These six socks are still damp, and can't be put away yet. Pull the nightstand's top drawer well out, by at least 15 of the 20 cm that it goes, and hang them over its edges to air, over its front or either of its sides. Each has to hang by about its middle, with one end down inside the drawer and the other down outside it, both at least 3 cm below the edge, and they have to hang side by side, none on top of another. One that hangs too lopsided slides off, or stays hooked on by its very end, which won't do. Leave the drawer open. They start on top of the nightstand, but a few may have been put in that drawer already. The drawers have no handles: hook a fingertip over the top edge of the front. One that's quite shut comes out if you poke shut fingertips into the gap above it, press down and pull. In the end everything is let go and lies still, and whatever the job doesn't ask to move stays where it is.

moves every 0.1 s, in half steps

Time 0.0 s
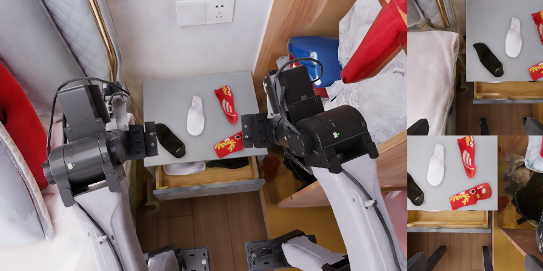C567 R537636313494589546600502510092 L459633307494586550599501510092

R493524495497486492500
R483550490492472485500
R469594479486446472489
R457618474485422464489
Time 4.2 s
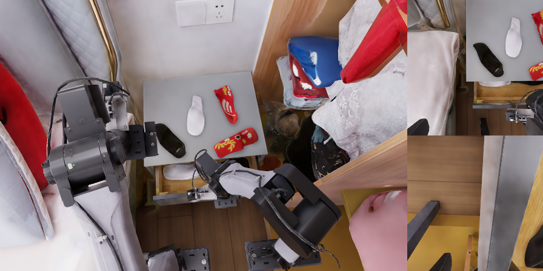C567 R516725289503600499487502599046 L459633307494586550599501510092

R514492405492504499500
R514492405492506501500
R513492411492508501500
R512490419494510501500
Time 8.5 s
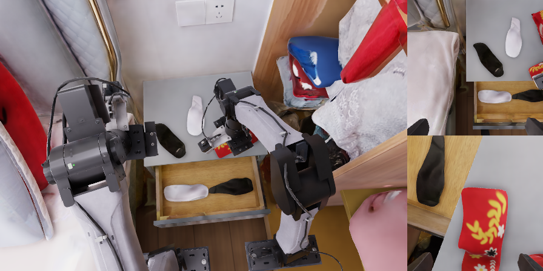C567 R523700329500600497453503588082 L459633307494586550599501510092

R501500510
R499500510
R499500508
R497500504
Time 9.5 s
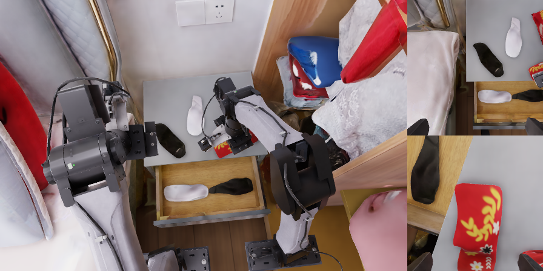C567 R523700331501600500453501588082 L459633307494586550599501510092

R504544501
R507564497
R510568489
R509560491
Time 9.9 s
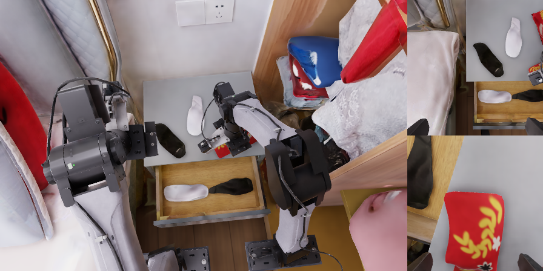C567 R523707332501600499453501588082 L459633307494586550599501510092

R507542493
R507534495
R509526491
R510524487
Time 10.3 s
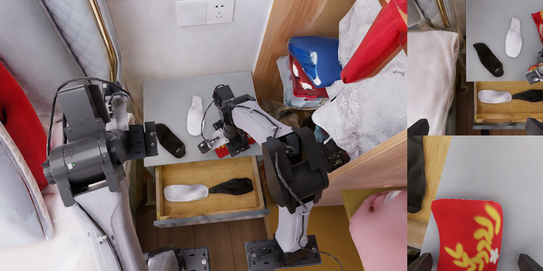C567 R522710333500600501453499588082 L459633307494586550599501510092

R510520485494500499495
R512518484494500499495
R513518482492500499491
R511516481492500499491
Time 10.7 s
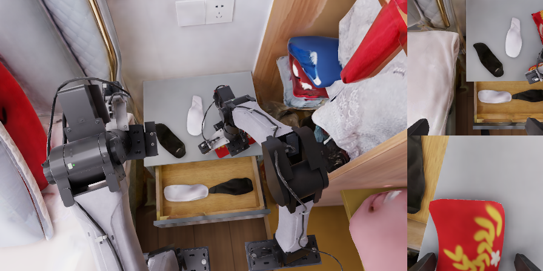C567 R523712333500600501453499588073 L459633307494586550599501510092

R508512485494498499491
R504508488496498499491
R504508488496498499491
R503508490496500499491
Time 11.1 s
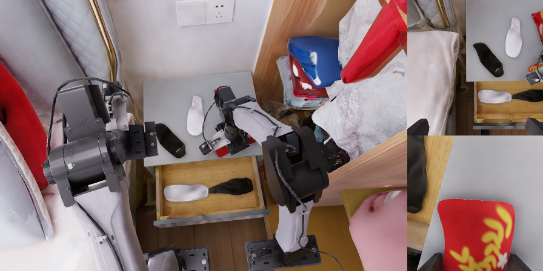C567 R523712332500600500453500588060 L459633307494586550599501510092

R505508491496500499491
R505508491496500499491
R503508490496500499491
R503508490496500499495
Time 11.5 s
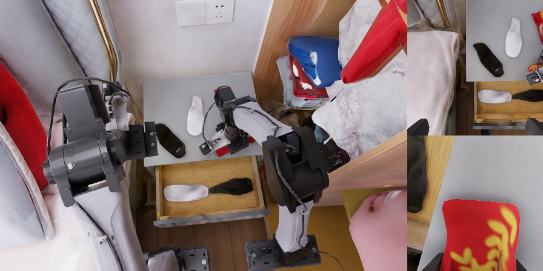C567 R523712332500600500452500588056 L459633307494586550599501510092

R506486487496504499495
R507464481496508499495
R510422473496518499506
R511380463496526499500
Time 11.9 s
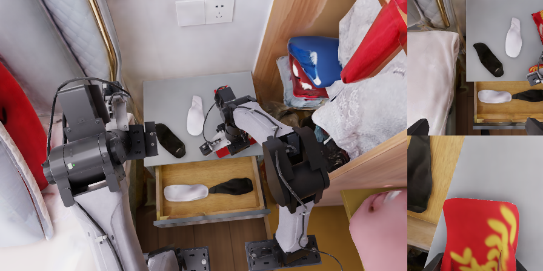C567 R524711331501600499453502588056 L459633307494586550599501510092

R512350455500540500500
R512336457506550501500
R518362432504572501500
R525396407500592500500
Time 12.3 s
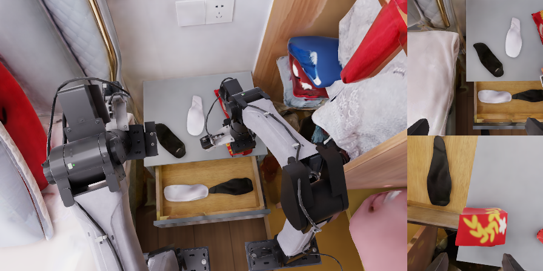C567 R527692324500600500477500597052 L459633307494586550599501510092

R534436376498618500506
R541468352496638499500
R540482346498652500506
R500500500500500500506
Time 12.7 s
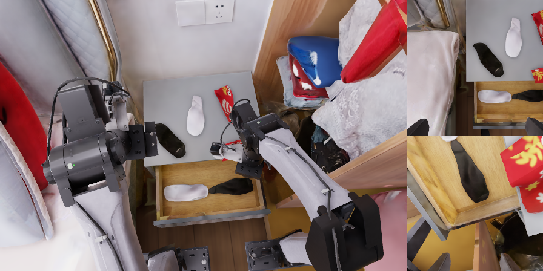C567 R534689304502600497529503596048 L459633307494586550599501510092

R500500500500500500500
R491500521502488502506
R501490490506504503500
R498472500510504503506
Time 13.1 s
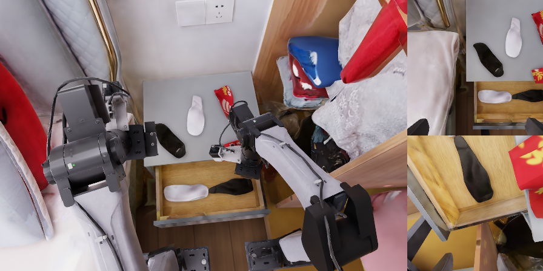C567 R534692304504600493527506596043 L459633307494586550599501510092

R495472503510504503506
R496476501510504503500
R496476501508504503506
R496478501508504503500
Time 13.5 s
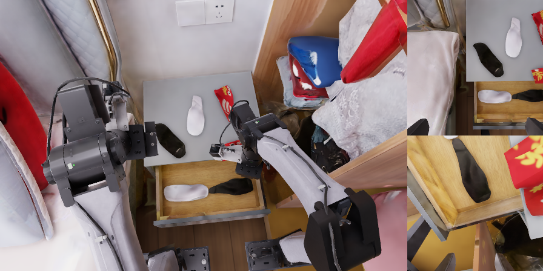C567 R533690304502600496527504596038 L459633307494586550599501510092

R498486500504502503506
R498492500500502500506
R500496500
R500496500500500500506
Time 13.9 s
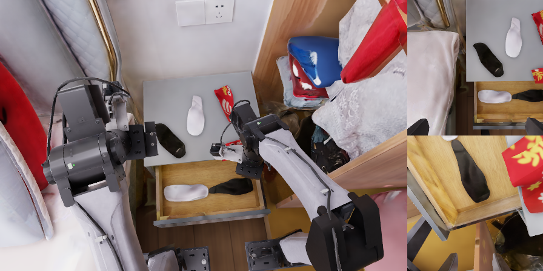C567 R534689304502600496529503596033 L459633307494586550599501510092

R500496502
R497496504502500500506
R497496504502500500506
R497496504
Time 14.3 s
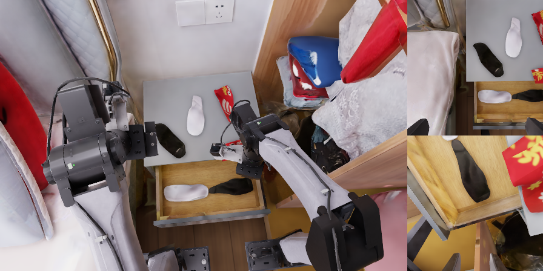C567 R534689304502600496529503596028 L459633307494586550599501510092

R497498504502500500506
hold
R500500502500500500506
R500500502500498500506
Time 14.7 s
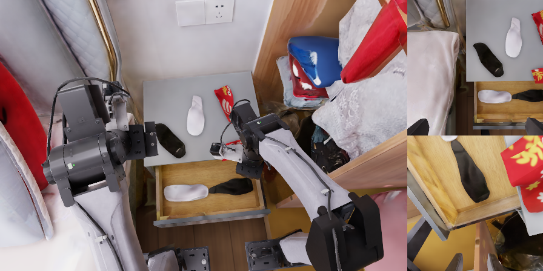C567 R533689304502600497529503596024 L459633307494586550599501510092

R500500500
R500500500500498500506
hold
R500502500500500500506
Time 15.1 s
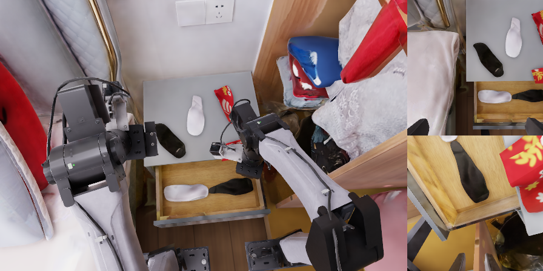C567 R533689304502600497529503596020 L459633307494586550599501510092

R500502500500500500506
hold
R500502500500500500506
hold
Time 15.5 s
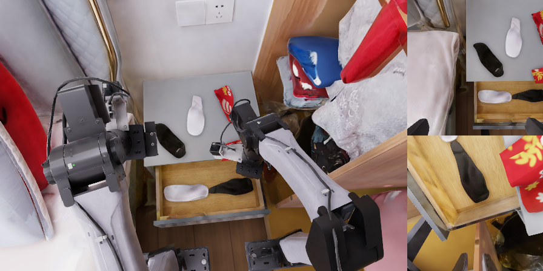C567 R533689304502600497529503596015 L459633307494586550599501510092

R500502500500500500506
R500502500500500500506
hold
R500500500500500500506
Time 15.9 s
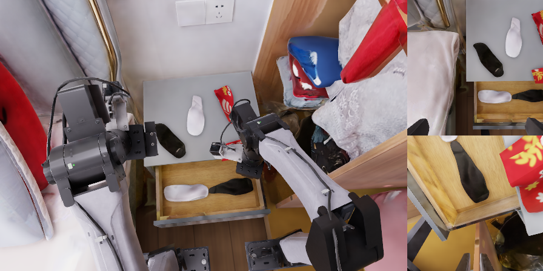C567 R533689304502600497529503596010 L459633307494586550599501510092

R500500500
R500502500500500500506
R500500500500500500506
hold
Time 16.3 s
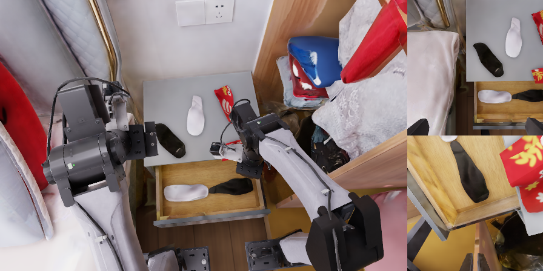C567 R533689304502600497529503596005 L459633307494586550599501510092

R500500500500500500506
hold
R500500500500500500506
R500502500500500500506
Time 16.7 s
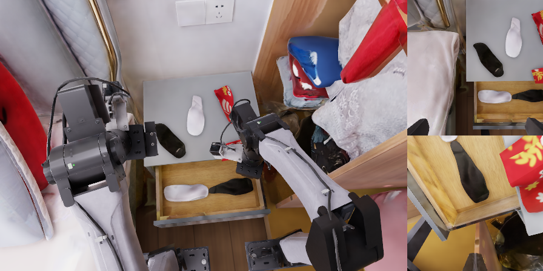C567 R533689304502600497529503596001 L459633307494586550599501510092

R500502500
R500500500500498500506
hold
R499504506500522502514
R496508514497544504508
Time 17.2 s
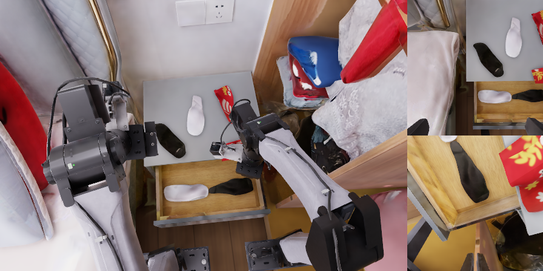C567 R533689304502600497532502595007 L459633307494586550599501510092

R494512527497586506514
R490518543495618507509
R486522555494642511519
R483522560494654513513
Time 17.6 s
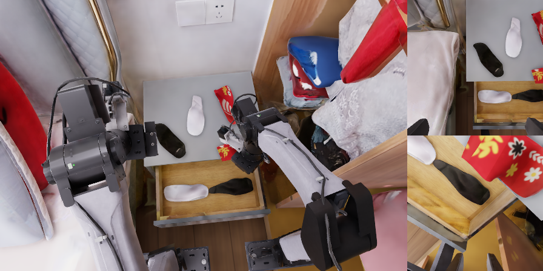C567 R534691307500600495568504573024 L459633307494586550599501510092

R482522558490660513520
R479522560488662512514
R479522562484662510519
R479522560482664510513
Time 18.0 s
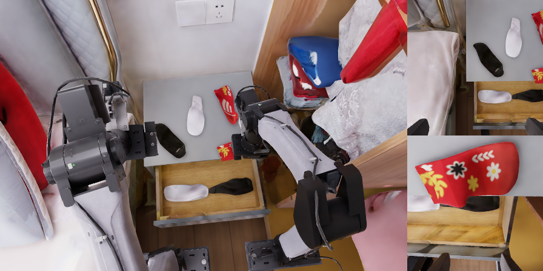C567 R532694315493599492600507497052 L459633307494586550599501510092

R479522560479664509519
R482524558477664509513
R482522554475652506520
R485522550475642506514
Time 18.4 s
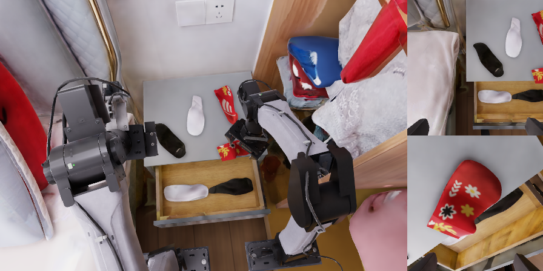C567 R530697322486599491571504430077 L459633307494586550599501510092

R486518540479610505507
R492516531483586506500
R493512521489554505500
R496510516493534505500
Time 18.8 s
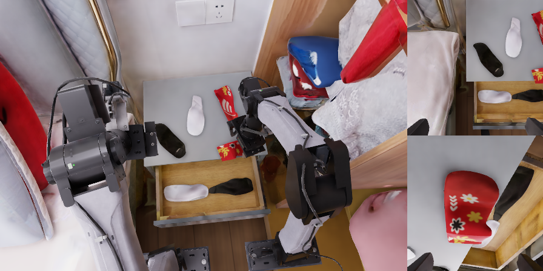C567 R528698325482598491540499408080 L459633307494586550599501510092

R496510514495520503500
R498510514497514504500
R498510514497510504500
R498510514497508504500
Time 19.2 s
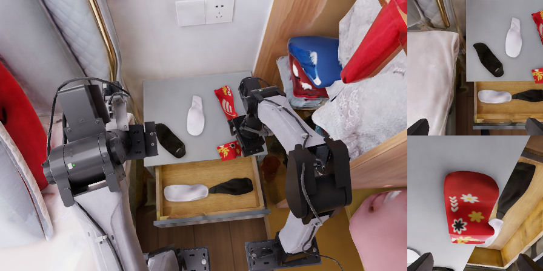C567 R528698325481598491535499406080 L459633307494586550599501510092

R499508510497506504500
R499504506
hold
hold
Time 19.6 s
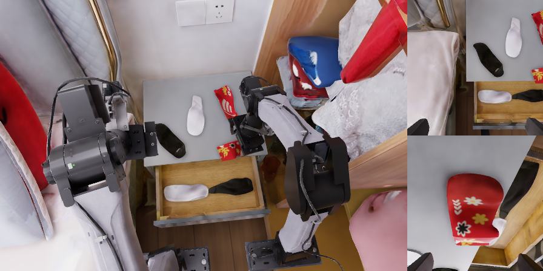C567 R528699326479597491533498406080 L459633307494586550599501510092

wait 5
R502512498
R502524498
R503546496
R501564490
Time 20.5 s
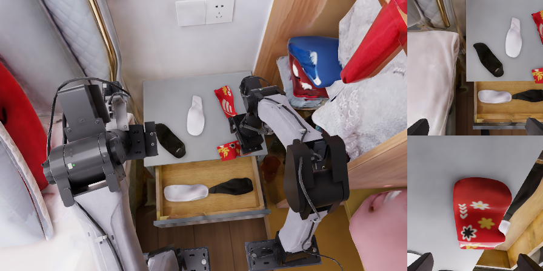C567 R528702328479597493533500405080 L459633307494586550599501510092

R502566484
R502558486
R501542490
R501536490
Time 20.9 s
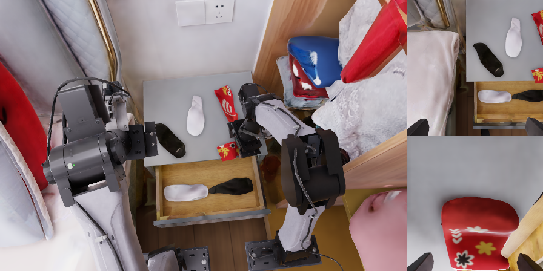C567 R528709327479597492533499405080 L459633307494586550599501510092

R502528488
R502522486
R503518482496498497495
R505516480496498497495
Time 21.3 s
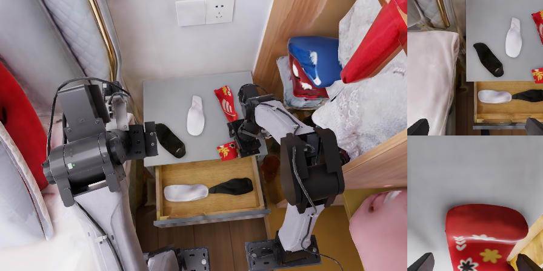C567 R527710328479597493533501405077 L459633307494586550599501510092

R505516479494498497491
R505514479494498497491
R502510484496498497491
R501506490498498500491
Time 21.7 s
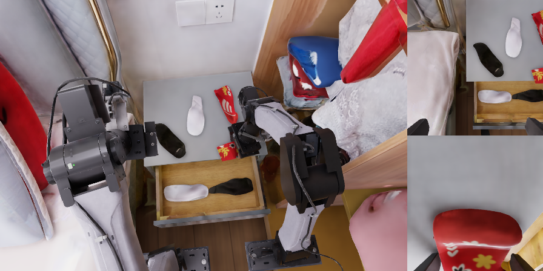C567 R528711327479597492533500405065 L459633307494586550599501510092

R501504492498498500491
R502504488496498499491
R502504488496498499491
R502504488496498499491
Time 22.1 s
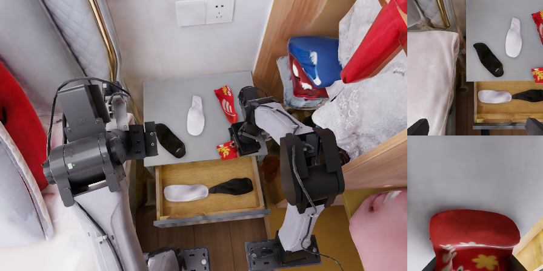C567 R528711327478597493533500405056 L459633307494586550599501510092

R502504488496498497491
R502504488496498497495
R504480484496496497495
R507456479498492500495
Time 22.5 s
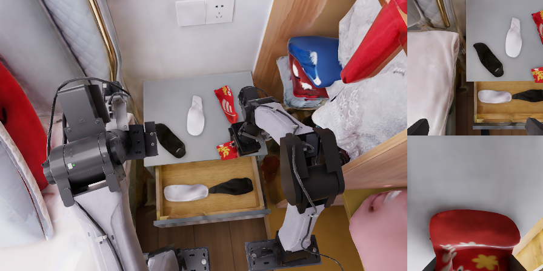C567 R528711327478597492533500405055 L459633307494586550599501510092

R508412469498486500506
R509368463502482500500
R508346471506480501500
R505342480510480501500
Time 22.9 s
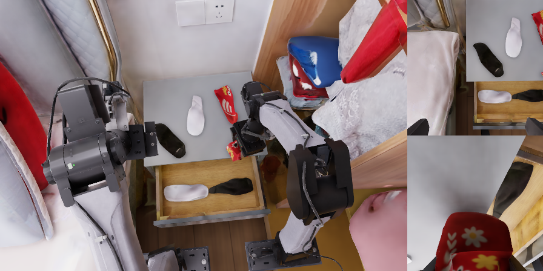C567 R529698323479597491538499408055 L459633307494586550599501510092

R505380480506482501500
R506414475502486500500
R505442479500490500500
R504454488504492501500
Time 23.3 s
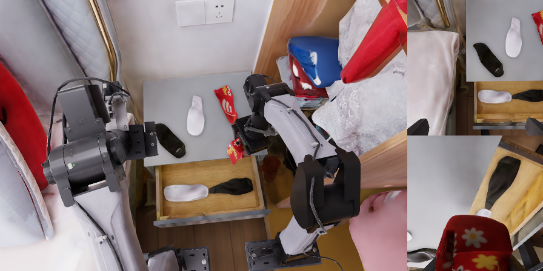C567 R529690320479597488543498410055 L459633307494586550599501510092

R500456498508494501500
R499456504510494501500
R499456506510496501500
R499456506510496501500
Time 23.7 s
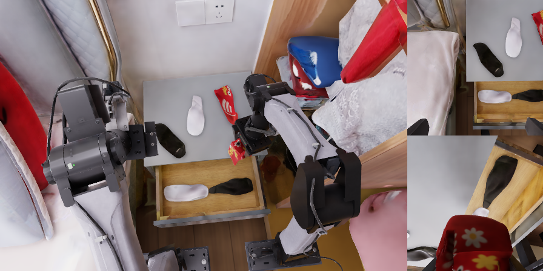C567 R529688320479597488544498410055 L459633307494586550599501510092

R499462506510496501500
R500478502506498501500
R500494500
hold
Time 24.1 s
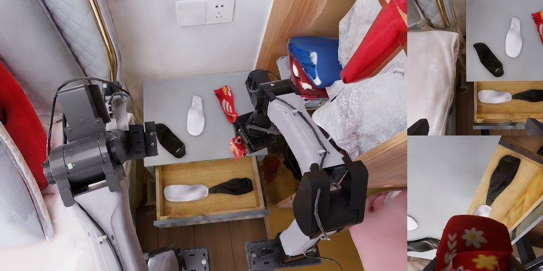C567 R529684320479597491545501411055 L459633307494586550599501510092

R502504502
R500504502
R500504502
R500504502
R502504502
R502504502
R500504502
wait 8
R508506475505480497500
R513508449511462495500
R527512397518426490500
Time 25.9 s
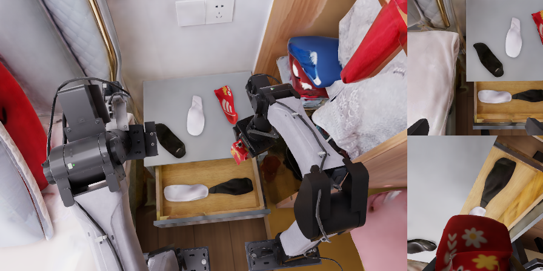C567 R531686315481598489553501415055 L459633307494586550599501510092

R532504361528396490500
R537500344532376488500
R541504344530366486500
R540516364525374483500
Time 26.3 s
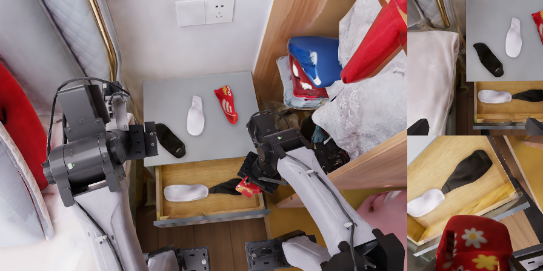C567 R536686290490599495591507458055 L459633307494586550599501510092

R540526376517382482500
R535538408509408481500
R532548434502430484500
R522558471500458488500
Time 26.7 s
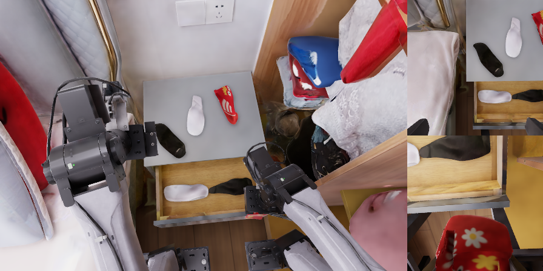C567 R540692276498600497600502502055 L459633307494586550599501510092

R515564496501476492500
R503566519505486497500
R498570530506492499500
R495570532508494501500
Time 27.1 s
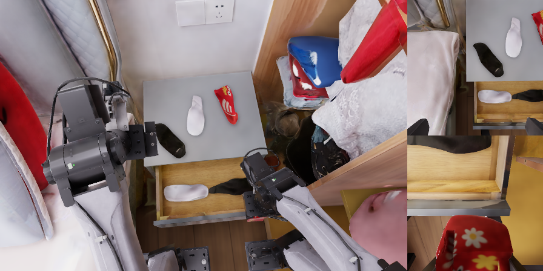C567 R541700275501600495600500510055 L459633307494586550599501510092

R497568534510498501500
R497566534510498501500
R497564534510498501500
R498558530510498501500
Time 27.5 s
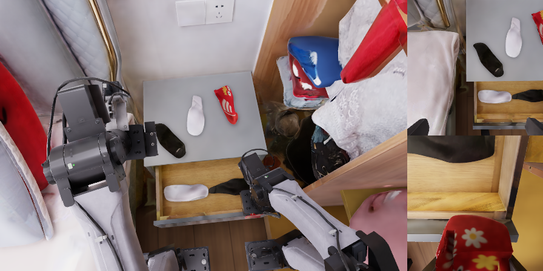C567 R541712279501600495599499511055 L459633307494586550599501510092

R498548528510498501500
R499532522510500501500
R500518516508500501500
R503510508
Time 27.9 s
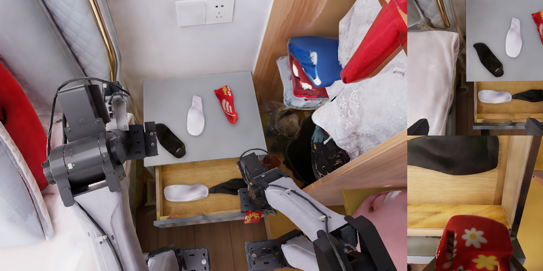C567 R540716282500600498599500511055 L459633307494586550599501510092

R506508503
R508508499
R508508497
R507508497
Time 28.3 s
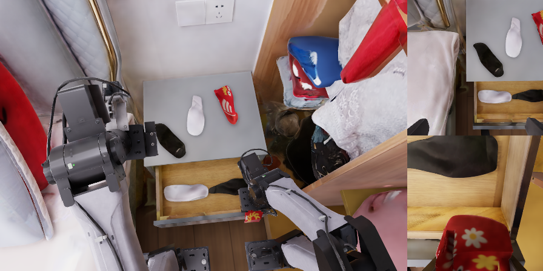C567 R540716282500600499599500510055 L459633307494586550599501510092

R504504499
hold
hold
hold
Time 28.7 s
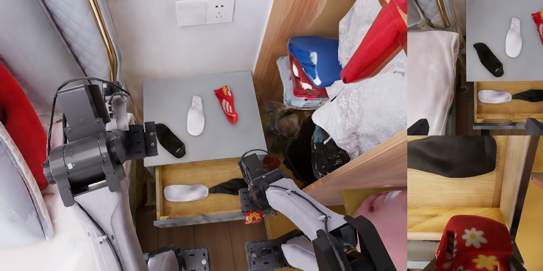C567 R540717282500600499599500511055 L459633307494586550599501510092

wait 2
R500506498
R501510496
R501510496
R498504500
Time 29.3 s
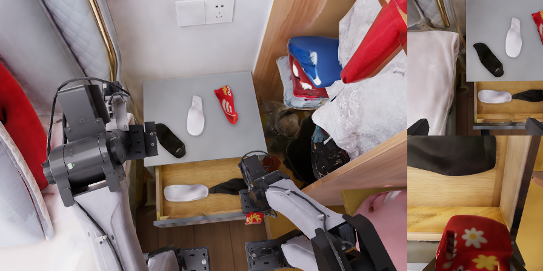C567 R541718281501600498599499511055 L459633307494586550599501510092

R497500504500500502520
R497500504500500502520
R498500502500500502512
R496500501
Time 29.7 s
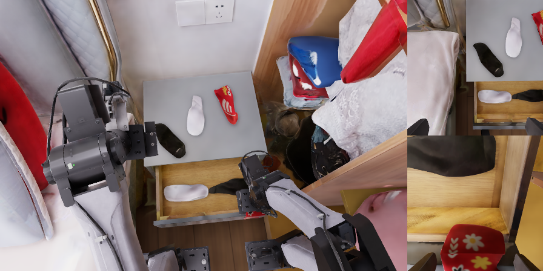C567 R541718281501600499599500511074 L459633307494586550599501510092

hold
hold
R496478499
R496456499
R496418501500496500500
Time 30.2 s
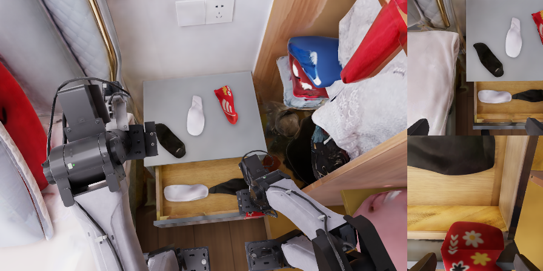C567 R541716282501600499599500511074 L459633307494586550599501510092

R493386505502492502500
R485392508498470500500
R482412499492450497500
R467450501489414494500
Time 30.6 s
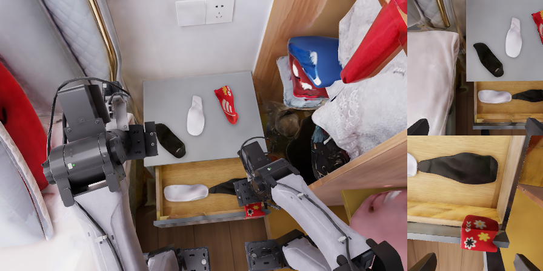C567 R537701287498600503597501525074 L459633307494586550599501510092

R458474510489388492500
R446492523493368495505
R441494534496358497505
R435496543500356500500
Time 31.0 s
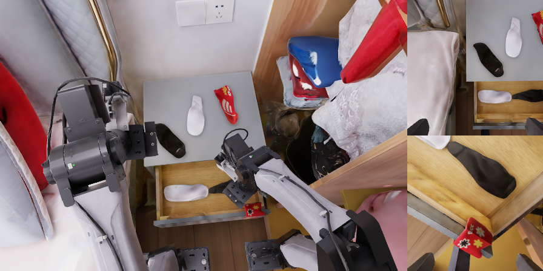C567 R530701291501600497565501576078 L459633307494586550599501510092

R432500551502356502500
R436522549503370505500
R443540544503386505500
R457574534505412505500
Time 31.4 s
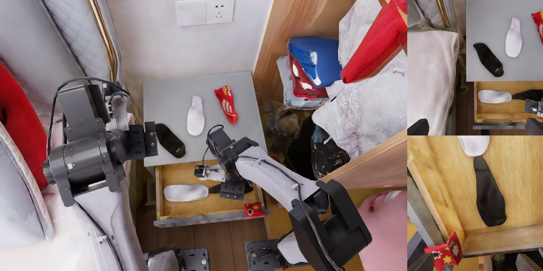C567 R523705296503600495515504599078 L459633307494586550599501510092

R461598531507434507500
R473612522507458507500
R482622512505476505500
R482592512507486505500
